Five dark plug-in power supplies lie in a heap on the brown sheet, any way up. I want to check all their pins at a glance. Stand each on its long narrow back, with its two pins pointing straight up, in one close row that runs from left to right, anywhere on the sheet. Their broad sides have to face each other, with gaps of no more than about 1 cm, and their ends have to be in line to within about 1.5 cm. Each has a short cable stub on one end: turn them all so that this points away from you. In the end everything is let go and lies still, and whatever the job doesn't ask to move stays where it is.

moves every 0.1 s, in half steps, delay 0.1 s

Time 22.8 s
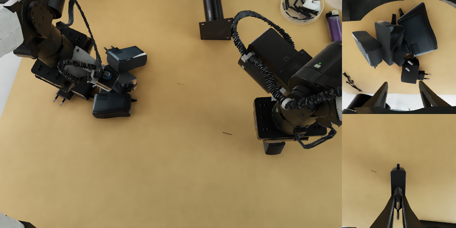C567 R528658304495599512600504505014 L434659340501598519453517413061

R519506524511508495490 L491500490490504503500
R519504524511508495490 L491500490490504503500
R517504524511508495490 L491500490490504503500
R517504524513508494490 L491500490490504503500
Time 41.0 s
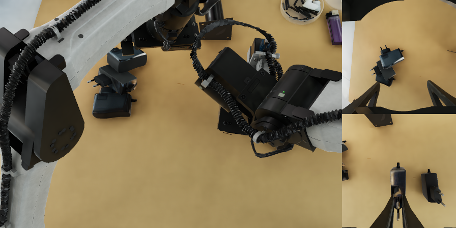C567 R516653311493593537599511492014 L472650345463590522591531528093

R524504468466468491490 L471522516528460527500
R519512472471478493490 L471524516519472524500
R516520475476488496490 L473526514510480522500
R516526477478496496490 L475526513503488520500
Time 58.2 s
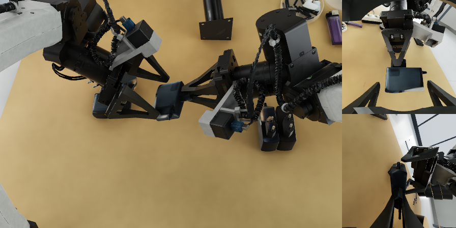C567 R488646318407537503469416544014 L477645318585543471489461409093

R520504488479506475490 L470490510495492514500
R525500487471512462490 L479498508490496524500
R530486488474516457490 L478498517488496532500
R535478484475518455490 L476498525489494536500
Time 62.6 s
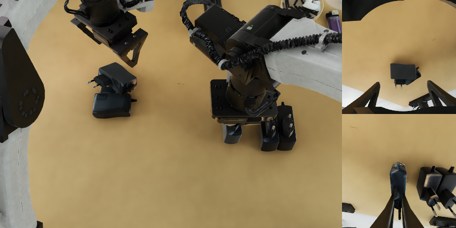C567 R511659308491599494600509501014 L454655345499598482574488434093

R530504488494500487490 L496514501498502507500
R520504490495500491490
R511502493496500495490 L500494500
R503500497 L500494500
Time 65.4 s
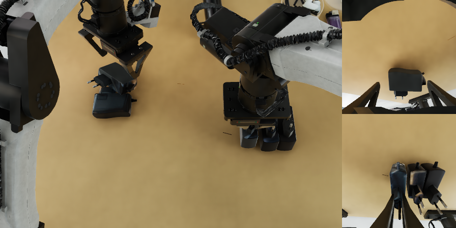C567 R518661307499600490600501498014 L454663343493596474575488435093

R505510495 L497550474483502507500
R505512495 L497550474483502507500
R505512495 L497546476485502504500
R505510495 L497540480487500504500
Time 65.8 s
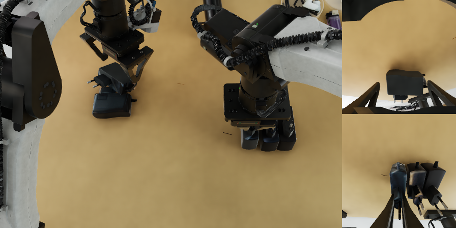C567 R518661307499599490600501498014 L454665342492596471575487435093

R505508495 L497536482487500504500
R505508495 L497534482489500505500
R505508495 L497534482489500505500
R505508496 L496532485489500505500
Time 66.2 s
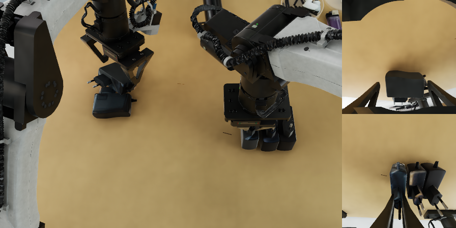C567 R518661307499599489600500498014 L454667341492595470575486435093

R503508497 L498528486490502503500
R502504499 L499520490494502502500
L500506494
hold
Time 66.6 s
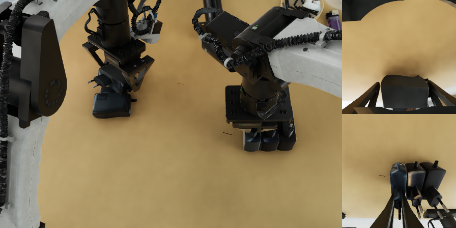C567 R519662306500599488600500498014 L453670339490593465575484436093

L502498506
L502498506
L502498506
L502498506
L501498504
L501496504
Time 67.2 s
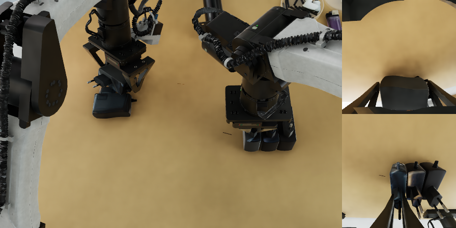C567 R519662306500599488600500498014 L453671339490593465575484436093

L501496502
L501496502
L501496502
L501496502
L501494502
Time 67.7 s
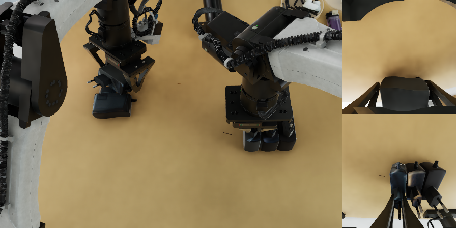C567 R519662306500599488600500498014 L453671339490593466575484436093

L500494500
L500494500
L501496502
L500496500
R498500501500500500516 L500496500500500500495
R498500501500500500516 L500496500500500500495
R500500500500500500514 L500496500500500500492
L500496500500500500492
L500496500500500500492
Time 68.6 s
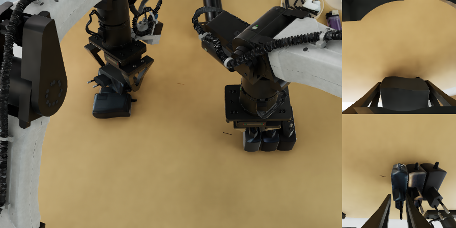C567 R518662307500599489600500498029 L453671339490593466575484436084

L500496500500500500492
L500496500500500500492
L500496500500500500492
L500496500500500500495
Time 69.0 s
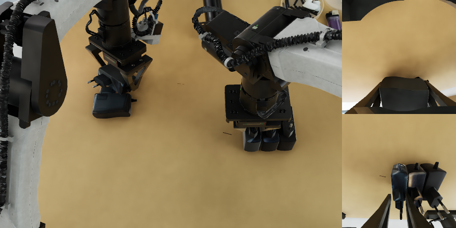C567 R518662307500599489600500498029 L453671339490593466575484436078

L500496500500500500495
R501480498505500503500 L501478502504500499506
R499460498510500508500 L501460502510500497500
R499432498516500514500 L501434502515500494500
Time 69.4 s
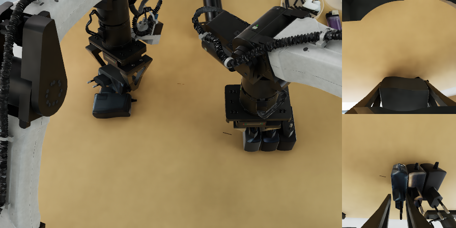C567 R519662307500599489600500498029 L453670339490594466575485436078

R498406501524500520500 L501416502519500493500
R494404502533510522500 L501426496514484492500
R491418498536520519500 L499450488507468494500
R478436496538528517519 L507470479496452495500
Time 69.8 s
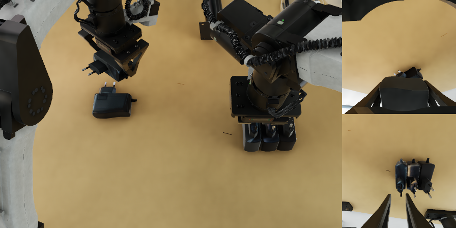C567 R519650306490599501599510495029 L454657342495598479576490436078

R459442503542534517519 L518476474492444492500
R444444507545536521510 L528478474490438488500
R437444513548540524500 L534474474492436486500
R434448518549542528500 L542476472492434486500
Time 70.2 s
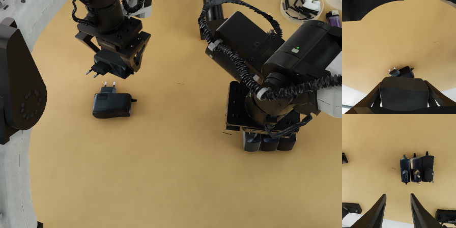C567 R514646303487598514598515487047 L457655340501597478587488453078

R431450519550544530500 L548482472492434486500
R429452522549544534500 L554492477489434484500
R425452523549544536500 L559500482491434484500
R426452525550544540500 L563504489493434481500
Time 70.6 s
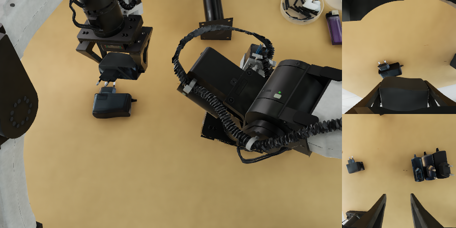C567 R504645302484592536593526475047 L462652335512596475597484484078

R424454525551542544500 L564504491493436481500
R424462527550540544500 L565504495493436481500
R423468529550540546500 L565506497492436479500
R425480535548538547500 L565510497490436480500
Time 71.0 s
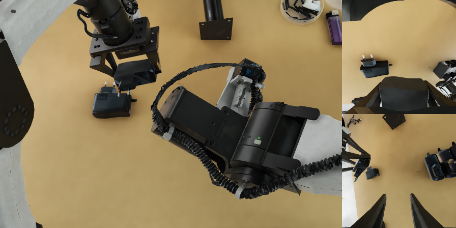C567 R494643303478580555584545469047 L469653332522594475597481512078

R429494536546536547500 L564510499490438480500
R447488533538530539500 L554506506495452481500
R457480533539528543500 L552508507493452481500
R465472530539526545500 L549510505492454479500
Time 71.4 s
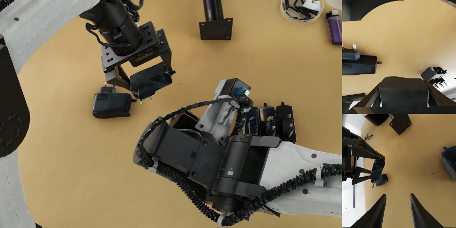C567 R487647306476568569574559467047 L474656330531592477591479536078

R473474524534522540500 L545510504493460481500
R473476524525518530500 L539506508495466483500
R474472526519514524500 L534500511497472482500
R476474525515512519500 L528498511497476482500
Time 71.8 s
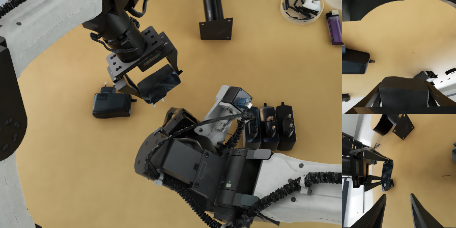C567 R486649309475559577566569469047 L477658329536591478583479551078

R478476525512510515500 L525498510498478484500
R478476525512510513500 L524498510498478484500
R478472527510510514500 L521498509498478484500
R479466529512512515500 L519496509498480484500
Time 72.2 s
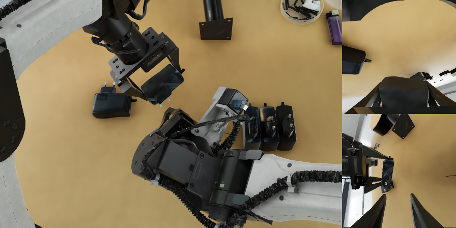C567 R485652310476559577566568469047 L478659329540589479579479558078

R480462526512510515500 L519494509498486486500
R483462521512510515500 L520492511501490487500
R483462519511508516500 L517494510501492487500
R483462519511508516500 L515494510503494487500
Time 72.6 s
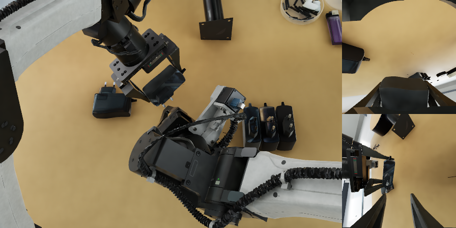C567 R484652310477559577566568468047 L479659329541589479576479561078

R483462519511508516500 L517494510503494487500
R486468516510508514500 L513494509501496489500
R492480510507506509500 L508494508502496493500
R497492505503504503500 L504496505
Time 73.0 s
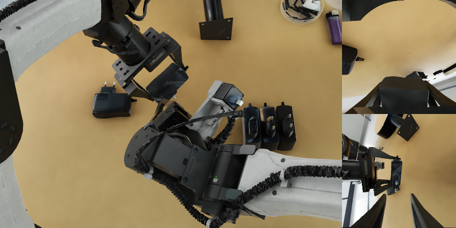C567 R482647313476554581561573469047 L481659330546587481574475562078

hold
hold
L496502499
L498502499
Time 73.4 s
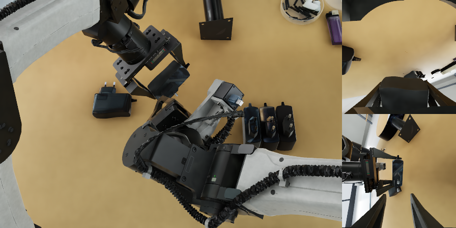C567 R482647313476553581560574469047 L481658330547587482573474563078

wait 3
R497506518499502498500
R494510531499506498500
R494512533499506498500
R498514530499506498500
R498512523
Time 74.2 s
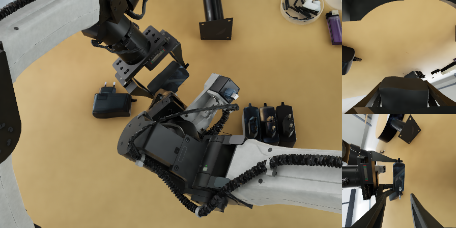C567 R481648317479553582559574467047 L481658330547587482573474563078

R496510522499504498500
R495508520
R494508516
R498510515499502498500
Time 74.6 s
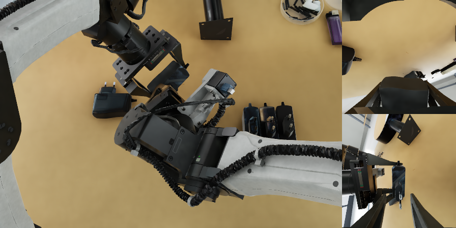C567 R481650321482554582559573465047 L481658330547587482573474563078

R498510515
R496510516499502498500
R497506511
R498504507
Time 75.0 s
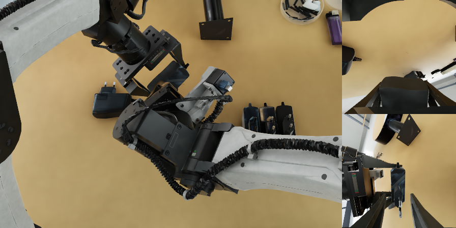C567 R480652323483554582559573464047 L481658330547587482573474563078

hold
hold
hold
R501502502499500498460 L498500501500500500490
R501502502499500498460
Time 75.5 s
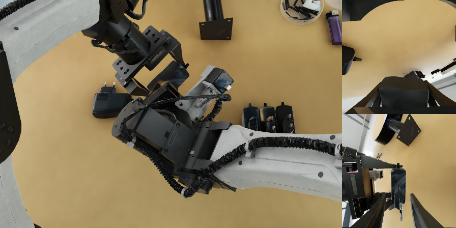C567 R480652323483554582558573464028 L481658330547587482573474563078

R500502500500500500473
R500500500500498500486
R500500500500500500487
R500500500500500500487
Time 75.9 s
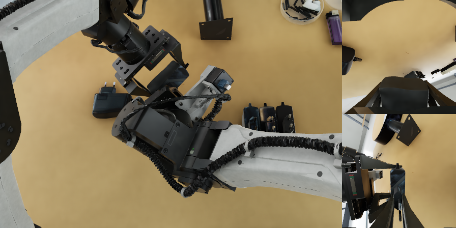C567 R480652323484554582559572464014 L481658331547587482573474563078

L499502498500502500516
L499500498500500500516
L499500498500500500511
hold
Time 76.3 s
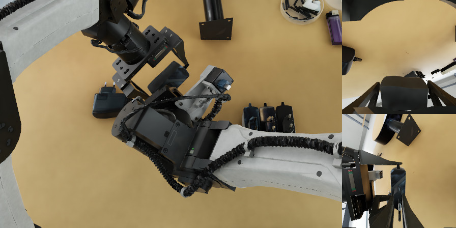C567 R480652324484554582559573464014 L481658331547587482573474563093

hold
L499504498
L492490502502498499500
L485474506506496498500
R501504498 L476456511511492495500
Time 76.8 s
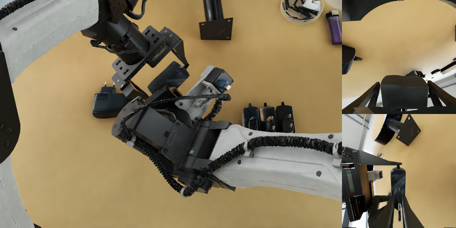C567 R480652324484554582559572464014 L481657330547586483573473563093

R505508496 L466444513513490494500
R514510490490492488490 L467456509509484502470
R520512484481484476490 L471470506502480508470
R532508474474476466490 L467488494495472518485
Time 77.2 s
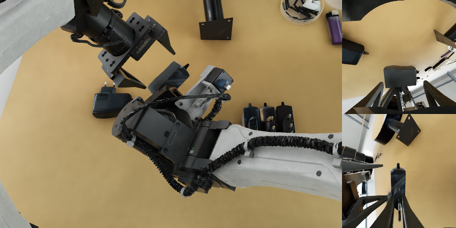C567 R481654323484557581562569463014 L477648333550586493568466565064

R539494467470472465490 L458496489492462523500
R537476463468468467490 L450500485491454527500
R534460459469466471490 L448502485493450527500
R536458459469464471490 L449504487495448528500
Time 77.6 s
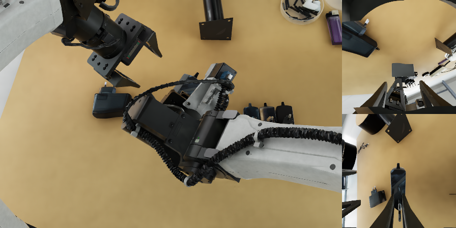C567 R487656319488571569578550463014 L471646330542591499558474577063

R540466456467462470490 L449510489497448528500
R544474455465460470490 L450512493501448527500
R547478452465458470490 L453514496504448524500
R547480452463456473490 L458516499508448523500
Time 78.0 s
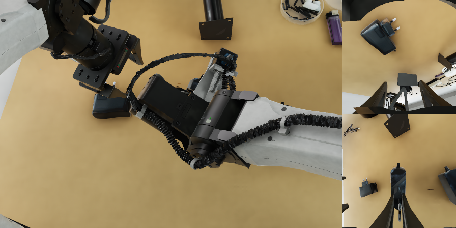C567 R492654316489581557589534469014 L464647326532595503543482588063

R547480452464456475490 L461516502510448522500
R546484454463454479490 L463520508512446522500
R546490456464454481490 L464524512516446520500
R537494461462452483490 L474526518515452517500
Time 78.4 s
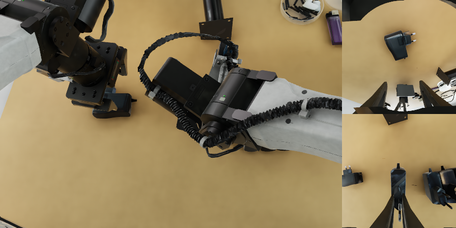C567 R500655312492592538598515484014 L458651322519598511521485597063

R526494466463452485490 L484522523516458514500
R519498470470464490490 L494520531513470511500
R519510470477478492490 L496518530509480510500
R521524469479488491490 L497518528506488507500
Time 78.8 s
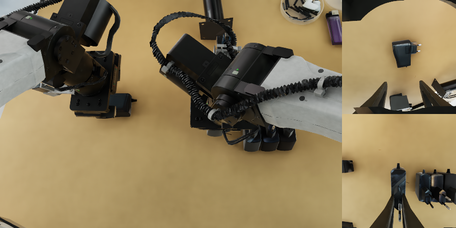C567 R503654311492596527600509499014 L456653323512598516508483598063

R521526471481494491490 L498520523502492508500
R522530475483498490490 L500524521500494508500
R524530475485500492490 L500528521498496509500
R524530475485500492490 L501528520498496509500
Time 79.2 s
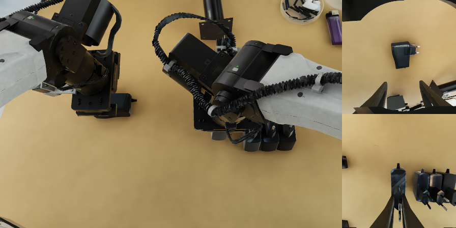C567 R504655310493597524600507501014 L455654323511598516506483598063

R527530476485500492490 L502526522500496506500
R521526478486500494490 L502520522502496506500
R518522476486500494490 L502516522504498505500
R516520475486500494490 L502514522504498505500
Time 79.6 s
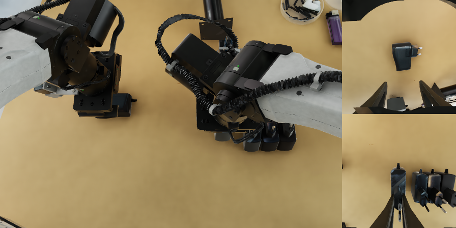C567 R506657310495597523600505500014 L455656323510598514505485599063

R514520475488500495490 L501514520502498506500
R514518475488500495490 L501514520502498506500
R514516475488500495490 L501514520502498506500
R513514478488500495490 L501510520504498505500
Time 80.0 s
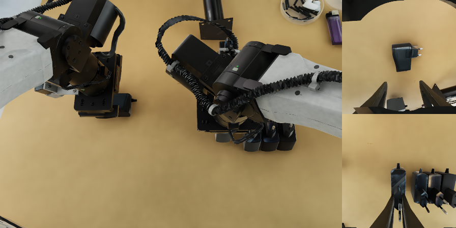C567 R506658309496598521600505500014 L455658323509599513506486599063

R510510483491500496490 L503500518505498503500
R507508488 L504494513
R504504493 L504494507
hold
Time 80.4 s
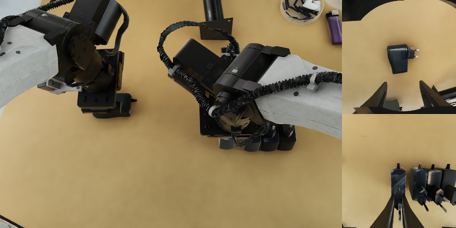C567 R508659307497599517600503500014 L456657326508598516505483598063

hold
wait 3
R507502502 L499524498492500502500
R515504502499502498490 L498544499485500506500
R517504502 L498548499485500506500
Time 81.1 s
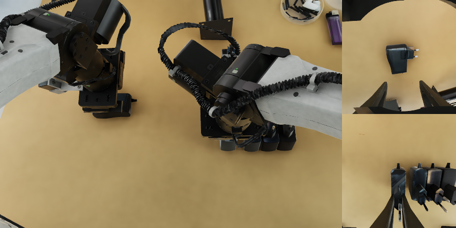C567 R508660307498599516600502500014 L456659326507599514505485599063

R511502503 L498542499487500506500
R507500504502502499490 L498530501491500505500
R505498505 L499526502490500503500
R504496505 L499524502492500502500
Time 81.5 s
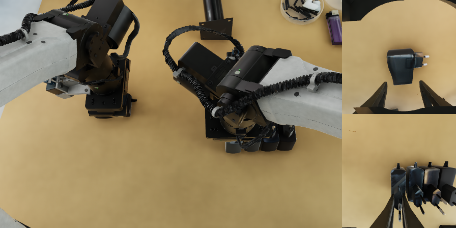C567 R510661306500599515600500499014 L456667326503600506505494600063

R504498505502500499490 L498522501492500502500
R502500506 L498518499494500502500
R502502506 L498518499494500502500
R502504506500500500490 L498518499492500502500
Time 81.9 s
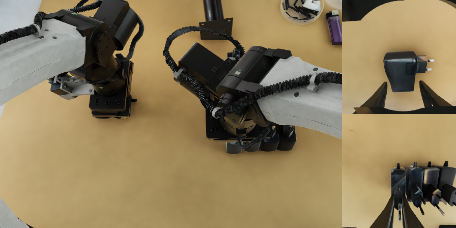C567 R510662306500599515600500499014 L456670326501600503505497600063

R502504506 L498518499492500502500
R500504508 L498512499
R500502506 L495506495
R499502504 L495502495
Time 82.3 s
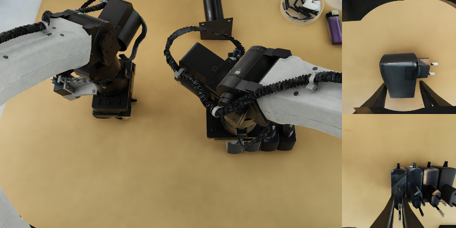C567 R511662306501599514600500499014 L456672326500600501505499600063

R497500505 L495502495
R500500506 L496502495
R499500504 L496502495
R499500504 L496500495
R497500505 L498502494
R497500505 L498502494
R497500505 L498500494
R497500505 L498500494
R497500505 L498500494
R497500505 L498500494
R497500505 L498500494
R497500505 L498500494
R497500505 L498500494
R497500505 L499500496
R497500505
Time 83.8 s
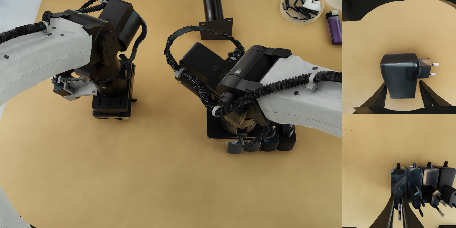C567 R511662306500599514600500499014 L456673326500600500505500600063

R497500505
R497500505
R497500505
R497500505
R497500505502500499516 L500500500502500499495
R497500505502500499516 L500500500502500499495
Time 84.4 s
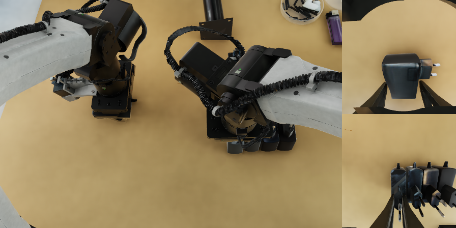C567 R511662306500599514600500499015 L456673326500600500506500600061

R497500505502500499514 L500500500502500499492
R497498503 L500500500500500500492
R495496504 L500500500500500500492
R495496504 L500500500500500500492
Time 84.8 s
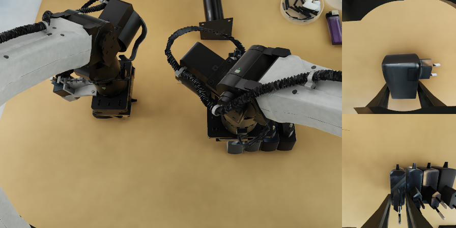C567 R511663307501599514600499499029 L456673326500600500506500600051

R497496503 L500500500502500499492
R497496503 L500500500500500500492
R496496501 L500500500502500499492
R496496501 L500500500502500499495
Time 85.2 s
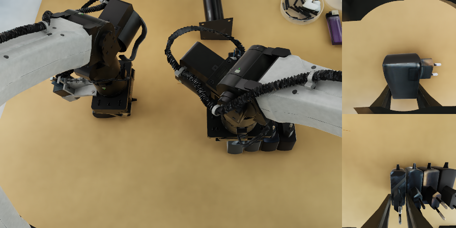C567 R511663307501599514600499499029 L456673326500600500506500600044

R499496502 L500500500502500499495
R499476502505502505500 L501482502508500498506
R499458502509502510500 L501464502513500494500
R499430502515500517500 L501438502520500490500
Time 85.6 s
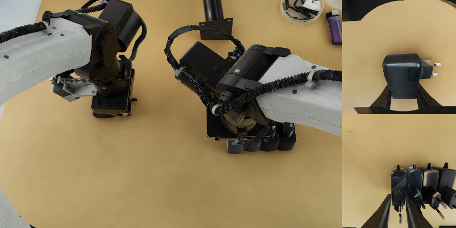C567 R511662307501599514600500499029 L456672325500600500506500600044

R499404502521500525500 L504416505527500486500
R495406497528486526500 L509422504516514483500
R495426489529474521500 L511442495499528482500
R492458477530464510519 L517464479485540481500
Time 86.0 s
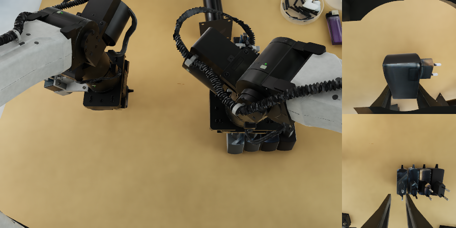C567 R510649308488596526599512503029 L456662326507599508509491599044

R480470466531456508519 L529466469480546481500
R469470463536454509510 L537474461479550477500
R464464466541454512500 L542482455477552475500
R461462471542456511500 L541490451475552476500
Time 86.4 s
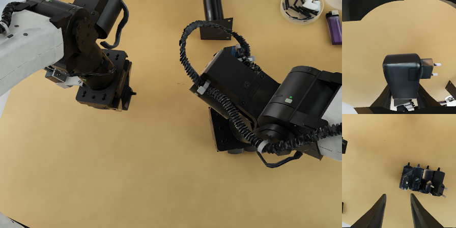C567 R508647303481592533597512523047 L459659322516599499527496596044

R459464472544458511500 L543490453476552473500
R471470485545438492500 L532488466493578473500
R482476497548416472500 L525488477510602475500
R491480507550400457500 L517488487524622473500
